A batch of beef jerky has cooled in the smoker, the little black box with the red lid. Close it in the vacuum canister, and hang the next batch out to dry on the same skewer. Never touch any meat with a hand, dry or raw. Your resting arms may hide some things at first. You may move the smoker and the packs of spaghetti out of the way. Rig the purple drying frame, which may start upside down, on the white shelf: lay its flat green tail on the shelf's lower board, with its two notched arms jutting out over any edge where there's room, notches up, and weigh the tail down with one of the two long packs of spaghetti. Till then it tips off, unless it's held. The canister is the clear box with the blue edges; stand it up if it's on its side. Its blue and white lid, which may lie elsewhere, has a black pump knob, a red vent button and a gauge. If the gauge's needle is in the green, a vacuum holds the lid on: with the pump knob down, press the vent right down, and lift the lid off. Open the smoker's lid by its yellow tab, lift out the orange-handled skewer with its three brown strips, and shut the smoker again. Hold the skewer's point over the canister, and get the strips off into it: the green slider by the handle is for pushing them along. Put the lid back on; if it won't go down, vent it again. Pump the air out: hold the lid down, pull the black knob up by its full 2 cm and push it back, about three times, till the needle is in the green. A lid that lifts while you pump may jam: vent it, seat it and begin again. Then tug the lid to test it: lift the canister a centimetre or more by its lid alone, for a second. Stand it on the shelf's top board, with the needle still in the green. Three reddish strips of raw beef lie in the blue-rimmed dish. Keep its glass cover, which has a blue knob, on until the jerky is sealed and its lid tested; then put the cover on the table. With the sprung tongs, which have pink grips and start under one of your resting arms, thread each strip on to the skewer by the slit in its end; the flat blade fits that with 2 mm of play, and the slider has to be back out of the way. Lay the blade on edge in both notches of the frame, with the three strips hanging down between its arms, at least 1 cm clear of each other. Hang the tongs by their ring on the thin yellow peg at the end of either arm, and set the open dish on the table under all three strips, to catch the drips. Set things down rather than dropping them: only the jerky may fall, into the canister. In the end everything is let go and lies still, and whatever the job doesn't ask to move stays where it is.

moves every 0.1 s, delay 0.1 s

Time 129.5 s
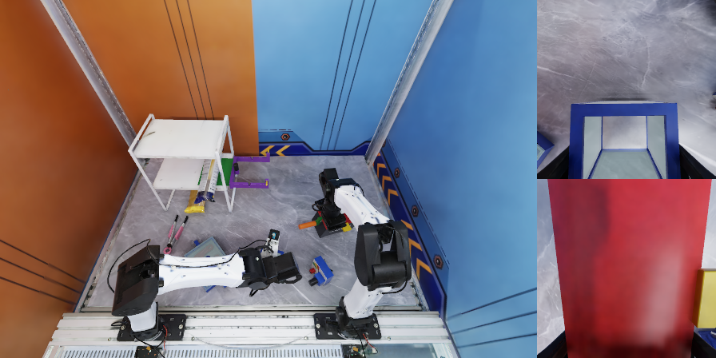C550 R555699367510598515531511406078 L500699328513584553597502474078

R529523486491505483490 L501511500
R529522487491505483490 L501510500
R529520486491505483490 L500510499
R529519486491505483490 L499510499
R529519486491505483490 L499510499
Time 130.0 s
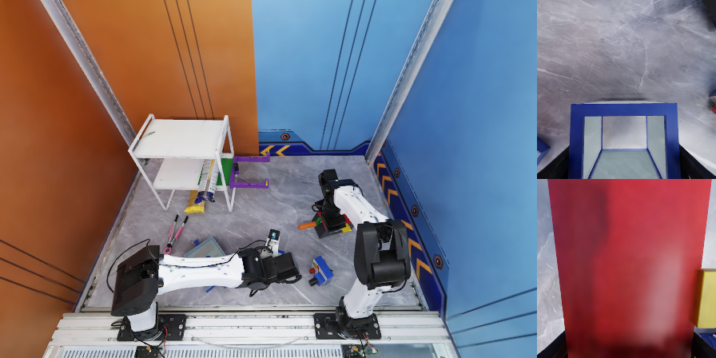C550 R555700367510598515531511405078 L500699328514583553597500474078

R529519486491505483490 L499510499
R528518486492504483490 L498510499
R524515486492503486490 L498510499
R519510486493503489490 L498509497
R513506489494502493490 L498508495497501502490
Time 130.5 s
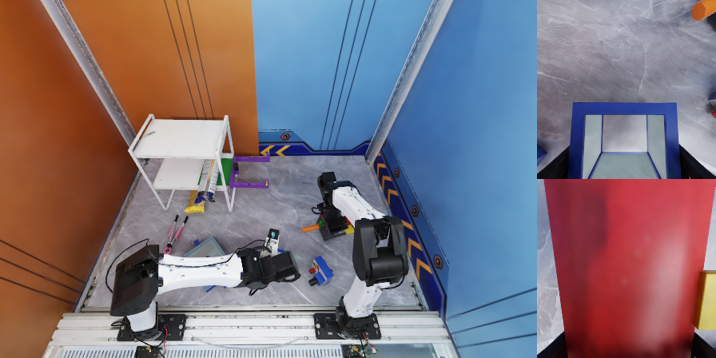C550 R560704366520597511529505404078 L500700329516582554596499474078

R508503491496501495490 L498507495497501502490
R508503492496501495490 L498507495497501502490
R508503492496500496490 L498507495497501502490
R508503492496500496490 L498506495497501502490
R507503492496499496490 L498506495497501502490
